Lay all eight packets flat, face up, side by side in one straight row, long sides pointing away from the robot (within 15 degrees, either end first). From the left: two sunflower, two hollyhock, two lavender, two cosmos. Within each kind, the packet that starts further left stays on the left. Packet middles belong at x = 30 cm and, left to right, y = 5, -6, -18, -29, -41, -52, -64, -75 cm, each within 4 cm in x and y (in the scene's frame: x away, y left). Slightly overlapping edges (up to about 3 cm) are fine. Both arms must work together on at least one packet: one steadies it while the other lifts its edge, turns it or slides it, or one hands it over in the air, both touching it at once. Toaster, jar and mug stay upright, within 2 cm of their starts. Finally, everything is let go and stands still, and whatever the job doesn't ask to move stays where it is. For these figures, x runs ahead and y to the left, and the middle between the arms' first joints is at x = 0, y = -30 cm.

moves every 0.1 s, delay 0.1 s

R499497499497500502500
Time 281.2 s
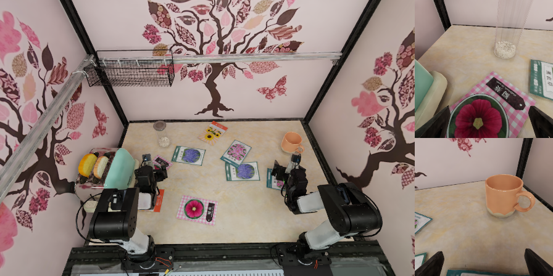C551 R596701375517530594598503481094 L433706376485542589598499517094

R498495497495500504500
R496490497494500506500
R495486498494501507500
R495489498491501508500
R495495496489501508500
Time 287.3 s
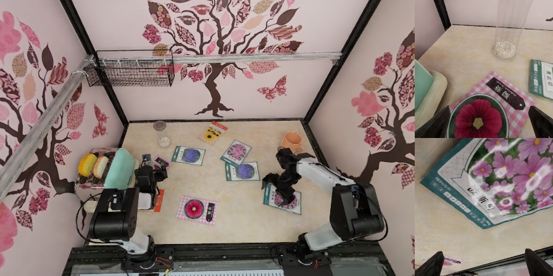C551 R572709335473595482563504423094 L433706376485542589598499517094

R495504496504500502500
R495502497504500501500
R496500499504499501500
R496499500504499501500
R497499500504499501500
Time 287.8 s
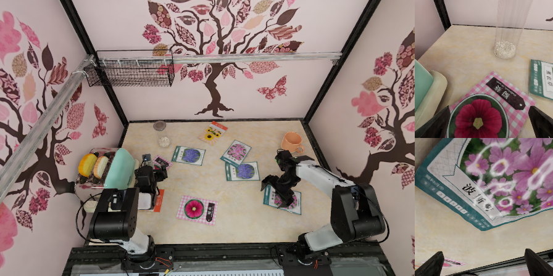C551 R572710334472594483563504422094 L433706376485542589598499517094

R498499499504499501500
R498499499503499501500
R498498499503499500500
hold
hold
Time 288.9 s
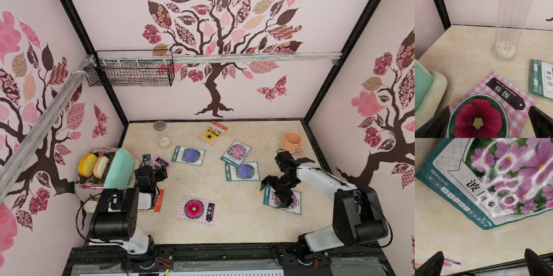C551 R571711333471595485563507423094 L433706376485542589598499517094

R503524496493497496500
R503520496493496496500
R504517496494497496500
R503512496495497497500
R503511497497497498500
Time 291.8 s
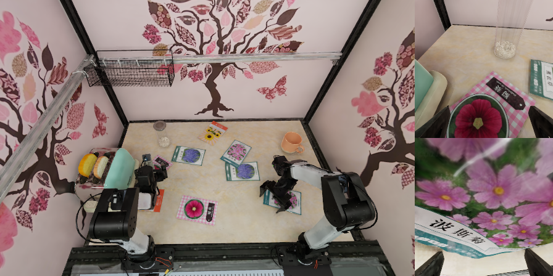C551 R574721333473593474563497422094 L433706376485542589598499517094

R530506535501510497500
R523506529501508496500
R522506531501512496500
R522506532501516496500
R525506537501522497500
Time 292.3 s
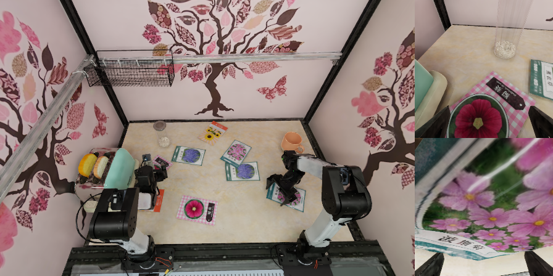C551 R582721343471593479551497414094 L433706376485542589598499517094

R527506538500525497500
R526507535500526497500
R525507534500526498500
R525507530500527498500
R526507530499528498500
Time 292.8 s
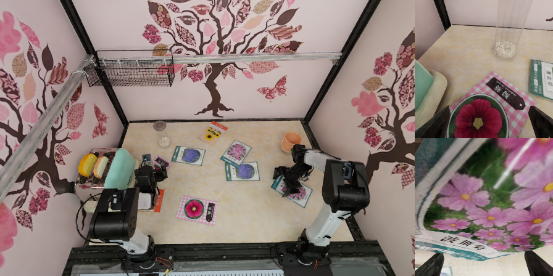C551 R591721354467594489521497402094 L433706376485542589598499517094

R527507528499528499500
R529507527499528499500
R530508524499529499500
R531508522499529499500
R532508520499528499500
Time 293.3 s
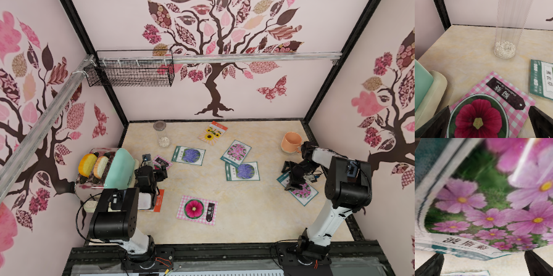C551 R600721362465594502486497401094 L433706376485542589598499517094

R534508519498528499500
R537508517498528499500
R539508514498529499500
R543509508498529499500
R546509505497528500500
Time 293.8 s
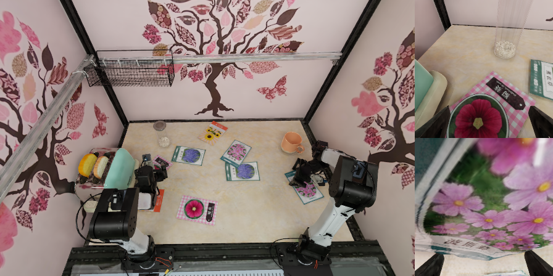C551 R612721367467593514453497412094 L433706376485542589598499517094

R542509499497522500500
R535509496497515501500
R524509494496508501500
R516509494496504501500
R507505499497502500500
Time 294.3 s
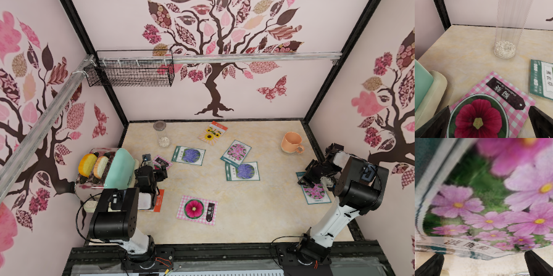C551 R624721367469593521437497423094 L433706376485542589598499517094

R501502502498501499500
R499494507500501498500
R500486510503502498500
R499472511504502497500
R501458512505502497500
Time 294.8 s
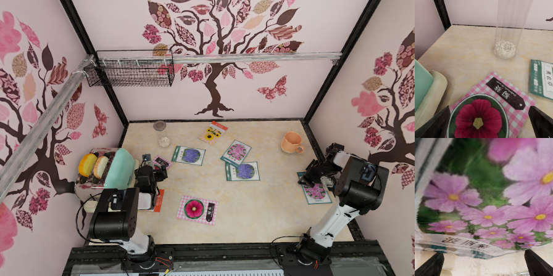C551 R623720368470593521436497423094 L433706376485542589598499517094

R503462510504501497500
R503475506502501498500
R501492499
R499499496
R500499498
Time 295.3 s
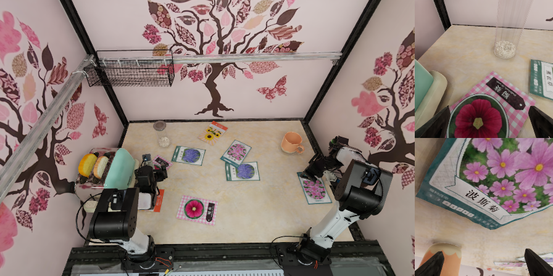C551 R623711371472592526435502424094 L433706376485542589598499517094

hold
hold
R501498501
R501498502
R501499502
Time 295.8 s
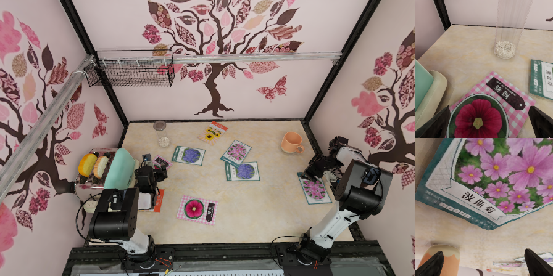C551 R623710370472593525435501424094 L433706376485542589598499517094

hold
hold
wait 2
R491495504502493497495
R481488508503486494495
R474484511505479492493
